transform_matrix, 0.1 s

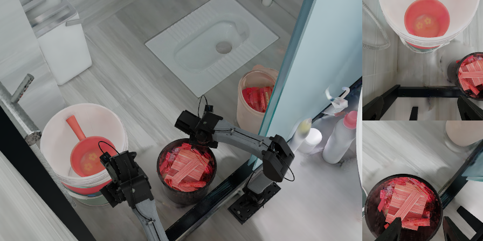R 262 -194 353, 22 -28 -93, -77 -63 1, 52. L 273 167 506, 49 1 -87, 1 -100 0, 92. Camera -224 349 1874, 35 -31 -89, -66 -75 0
right matrix: 0.594 -0.775 0.217 0.262 -0.722 -0.632 -0.282 -0.194 0.356 0.011 -0.935 0.353; gripper: 0.052
left matrix: 0.874 0.009 0.486 0.273 0.006 -1.000 0.008 0.167 0.486 -0.004 -0.874 0.506; gripper: 0.092

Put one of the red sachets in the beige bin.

right matrix: 0.371 -0.915 0.156 0.264 -0.851 -0.403 -0.338 -0.184 0.372 -0.007 -0.928 0.325
